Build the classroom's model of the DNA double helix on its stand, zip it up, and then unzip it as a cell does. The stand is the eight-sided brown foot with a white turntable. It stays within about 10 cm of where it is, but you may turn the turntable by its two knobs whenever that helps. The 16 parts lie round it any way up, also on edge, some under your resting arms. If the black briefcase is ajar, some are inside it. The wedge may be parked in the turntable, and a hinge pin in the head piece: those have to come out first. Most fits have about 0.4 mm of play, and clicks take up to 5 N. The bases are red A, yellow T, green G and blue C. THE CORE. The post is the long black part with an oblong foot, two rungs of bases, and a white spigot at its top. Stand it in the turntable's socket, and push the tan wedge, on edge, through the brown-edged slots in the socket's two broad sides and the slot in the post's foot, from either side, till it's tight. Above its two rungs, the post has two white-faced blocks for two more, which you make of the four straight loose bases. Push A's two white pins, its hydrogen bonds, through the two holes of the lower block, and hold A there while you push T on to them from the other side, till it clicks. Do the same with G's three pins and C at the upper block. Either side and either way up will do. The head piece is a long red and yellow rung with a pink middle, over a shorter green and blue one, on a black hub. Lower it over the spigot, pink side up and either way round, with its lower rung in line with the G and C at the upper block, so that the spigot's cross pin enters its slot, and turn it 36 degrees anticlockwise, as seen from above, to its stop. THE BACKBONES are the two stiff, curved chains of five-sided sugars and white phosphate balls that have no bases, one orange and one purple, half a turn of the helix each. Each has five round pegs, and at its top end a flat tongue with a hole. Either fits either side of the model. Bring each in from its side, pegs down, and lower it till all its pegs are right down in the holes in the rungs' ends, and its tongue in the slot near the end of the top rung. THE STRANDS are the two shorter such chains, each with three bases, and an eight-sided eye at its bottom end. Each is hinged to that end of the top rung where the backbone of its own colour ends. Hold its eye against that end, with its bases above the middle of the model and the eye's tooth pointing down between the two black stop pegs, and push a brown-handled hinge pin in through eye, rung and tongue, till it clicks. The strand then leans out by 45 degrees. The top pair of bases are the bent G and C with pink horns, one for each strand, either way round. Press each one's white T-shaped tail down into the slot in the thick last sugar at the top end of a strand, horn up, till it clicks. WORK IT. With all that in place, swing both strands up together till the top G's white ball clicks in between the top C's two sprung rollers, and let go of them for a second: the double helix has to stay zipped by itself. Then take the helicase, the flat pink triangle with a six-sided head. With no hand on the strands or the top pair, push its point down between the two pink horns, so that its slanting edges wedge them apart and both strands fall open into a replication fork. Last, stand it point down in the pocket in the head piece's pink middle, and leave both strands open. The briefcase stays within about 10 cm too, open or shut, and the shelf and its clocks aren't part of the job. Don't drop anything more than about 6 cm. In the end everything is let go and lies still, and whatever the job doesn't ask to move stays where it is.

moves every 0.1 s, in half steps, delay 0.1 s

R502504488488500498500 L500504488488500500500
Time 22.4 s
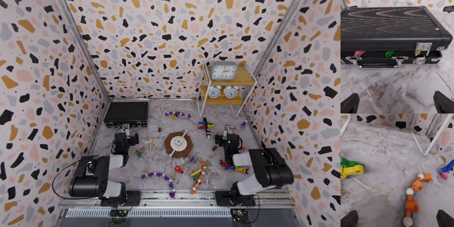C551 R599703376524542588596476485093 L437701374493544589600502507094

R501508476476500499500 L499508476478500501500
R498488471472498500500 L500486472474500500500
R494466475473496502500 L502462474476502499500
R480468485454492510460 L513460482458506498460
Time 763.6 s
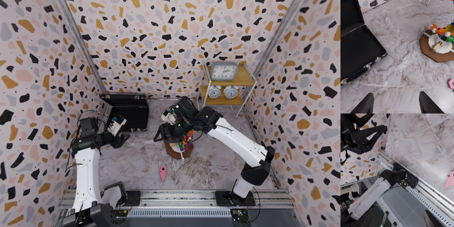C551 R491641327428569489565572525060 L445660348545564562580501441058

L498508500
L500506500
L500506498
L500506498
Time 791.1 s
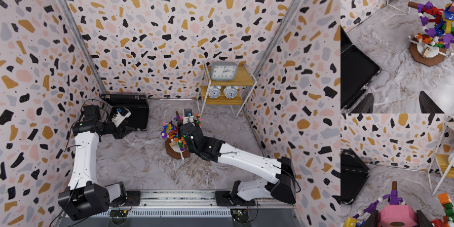C551 R521644362486528595599496516043 L450655353558562554567502426058

R496484499505500507490 L466542471493462503500
R496490499 L477522491498474502500
R496494497 L479508503500482502500
R496496497 L480498511502488502500
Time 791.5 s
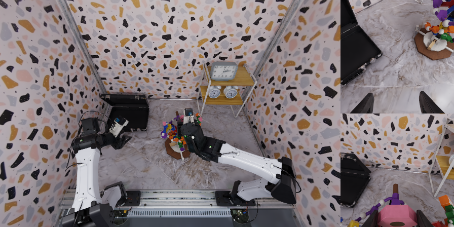C551 R520642362485525595599499516043 L447661346547565560578501437058

L482498512502490502500
L484498510502492500500
L486498510502494500500
L491498509
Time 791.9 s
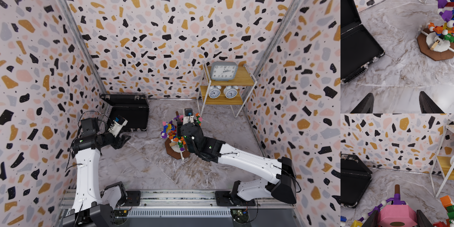C551 R520641362484525596599499516043 L446661347546565561579501439058

L495500505
L497500504
hold
hold
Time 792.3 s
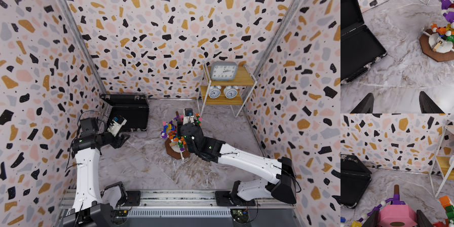C551 R520641362485525596599499516043 L445661348545564562580502440058

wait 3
R500504502500500502490
R498508502501500506490
R498516500
R498516500501500504490
R498512500
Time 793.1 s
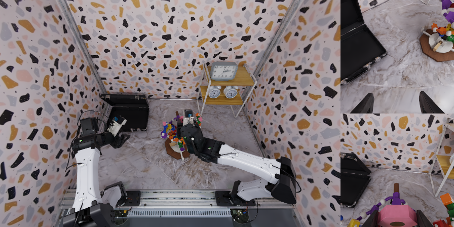C551 R520644362485525596599499516043 L445661348545564562580501440058

R498508500499500504490
R498510500500500502490
R498512502498502502490
R498510502
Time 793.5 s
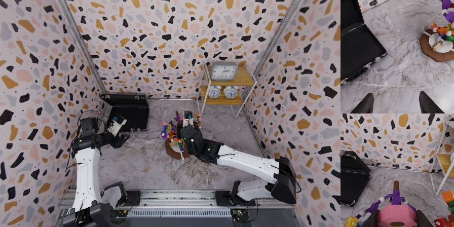C551 R520646362485525596599499516043 L445661348545564562580501440058

R498506502
R498506502
R498506502
R496506501
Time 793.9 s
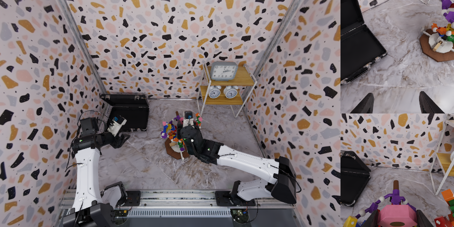C551 R520646362485525596599500515043 L445661348545564562580501440058

R496506501
R498504502
hold
hold
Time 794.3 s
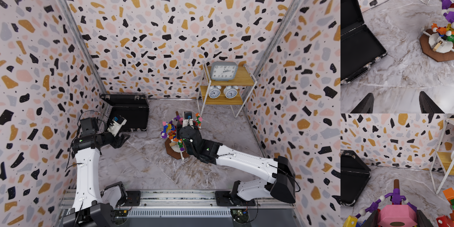C551 R520647362485526596599500515043 L445661348545564562580501440058

hold
R500500500
R500502500500502498490
R498504500
R496506501
R496508501498500498490
R498506500
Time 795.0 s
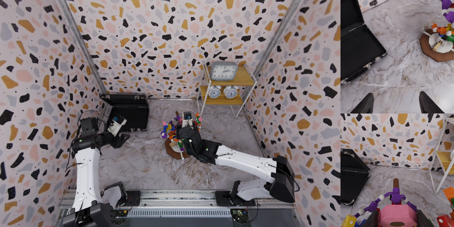C551 R520648362486526596599499514043 L445661348545564562580501440058

R498506500
R498506500
R498506500
R498506500
R498506500
R498506500
R500504500
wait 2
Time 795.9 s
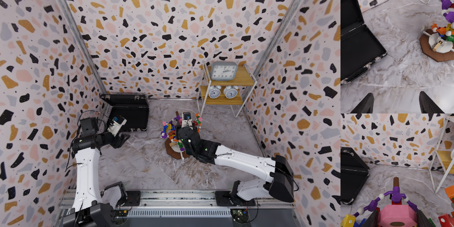C551 R519649362487527595599498514043 L445661348545564562580501440058

hold
hold
hold
hold
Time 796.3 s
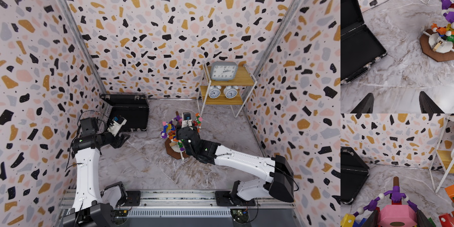C551 R519650362487527595599498514043 L445661348545564562580501440058

R500506500498500498490
R500512498
R500518498499498496490
R500522498
R500518498
R500518498
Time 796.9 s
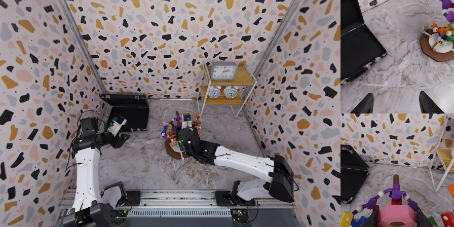C551 R520652362487527595599498514043 L445661348545564562580501440058

R500514498
R500512498
R500512498
R502512498499498494490
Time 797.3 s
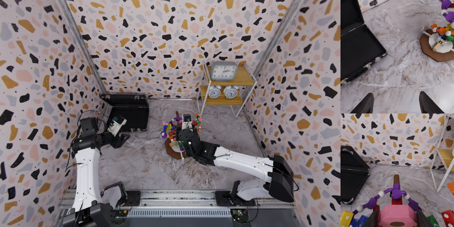C551 R520652362486526596599500514043 L445661348545564562580501440058

R500512498499498494490
R502512498499498494490
R502512498497498493490
R502512498497500493490
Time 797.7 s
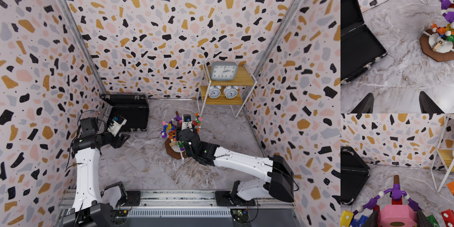C551 R519652362486525596599500515043 L445661348545564562580501440058

R502512498497500493490
R502512498497500493490
R502512498497500493490
R502510498497500495490
R502510498497500495490
R500506500498500498490
R500498500500500502490
R500498500500500502516
R500498500500500502516
R500498500500500500515
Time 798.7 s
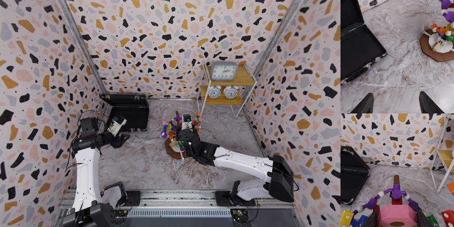C551 R520654362487527595599496515057 L445661348545564562580501440058

R495484503505500509500
R493476505506500511500
R493476505506500511500
R495476489506496511500
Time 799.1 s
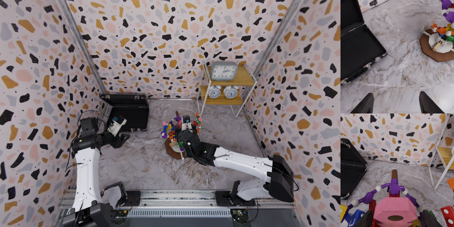C551 R520655361487528595599495515058 L445661348545564562580501440058

R499474476506494511500
R503478464505492509500
R508474461505490509500
R509474465505492511500
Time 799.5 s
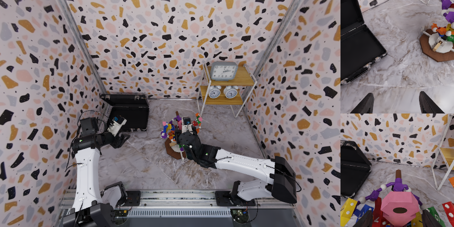C551 R519653358483526595598498518058 L445661348545564562580501440058

R509478469505492509500
R508484475503494507500
R507486477503494507500
R507486479503494507500
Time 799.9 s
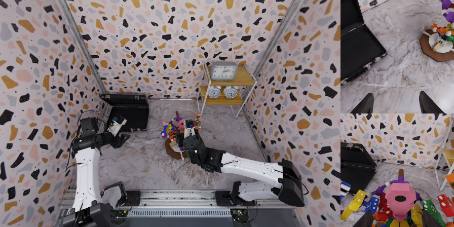C551 R520651353478524595597501522058 L445661348545564562580501440058

R507486479503494507500
R505484479503496507500
R505484482503496507500
R506486489
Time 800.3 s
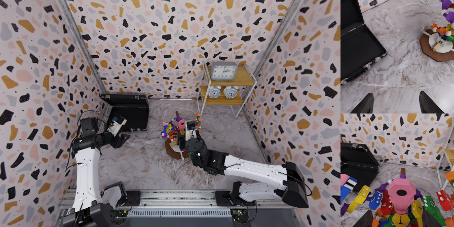C551 R520651351475523594597502525058 L445661348545564562580501440058

R509490495
R507490497
R507490497
R507490497
R505490497
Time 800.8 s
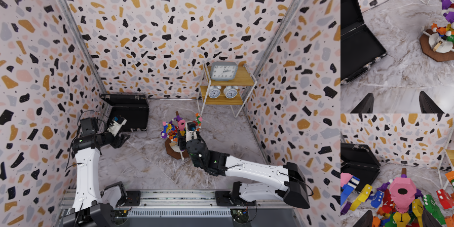C551 R521650350474522594597503526058 L445661348545564562580501440058

R502494498
hold
hold
hold
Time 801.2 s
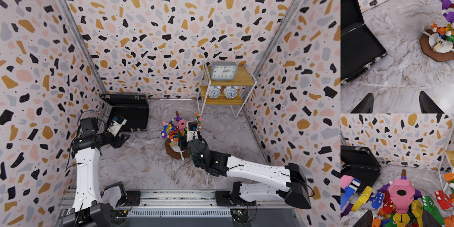C551 R521649349474521594596504526058 L445661348545564562580501440058

hold
hold
hold
hold
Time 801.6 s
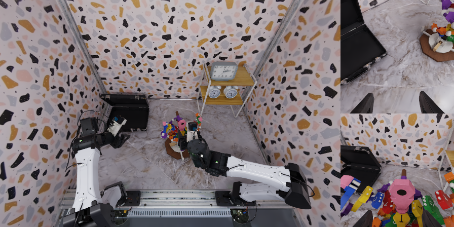C551 R521649349474522594596504526058 L445661348545564562580501440058

hold
hold
hold
hold
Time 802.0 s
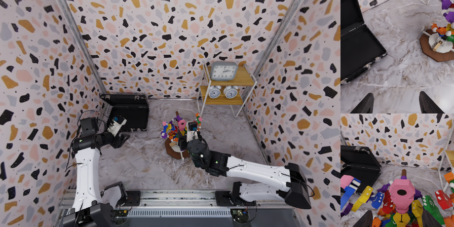C551 R521649349474522594596504526058 L445661348545564562580501440058

hold
hold
hold
hold
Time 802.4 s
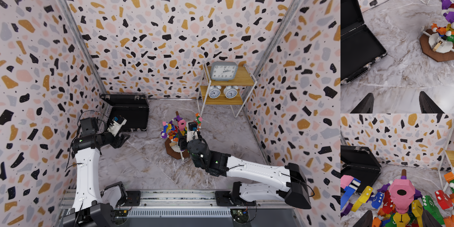C551 R521649349474522594596504526058 L445661348545564562580501440058

done
